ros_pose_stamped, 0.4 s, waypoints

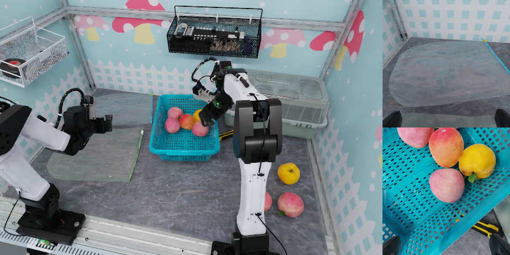R 444 -140 156, 29 29 -91, 88 -47 13, 92. L 395 317 119, 94 15 -31, 15 -99 -1, 94. Camera -242 -194 744, 71 14 -69, 19 -98 0
right_pose: {position: {x: 0.4435, y: -0.1401, z: 0.1563}, orientation: {x: -0.831, y: -0.514, z: -0.205, w: 0.049}}
right_gripper: {position: 0.0923}
left_pose: {position: {x: 0.3954, y: 0.3171, z: 0.1191}, orientation: {x: -0.808, y: -0.061, z: -0.584, w: 0.047}}
left_gripper: {position: 0.0938}

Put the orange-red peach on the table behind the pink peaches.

right_pose: {position: {x: 0.4830, y: -0.0693, z: 0.1413}, orientation: {x: -0.750, y: -0.625, z: -0.216, w: 0.006}}
right_gripper: {position: 0.0938}
left_pose: {position: {x: 0.3955, y: 0.3172, z: 0.1194}, orientation: {x: -0.808, y: -0.061, z: -0.584, w: 0.047}}
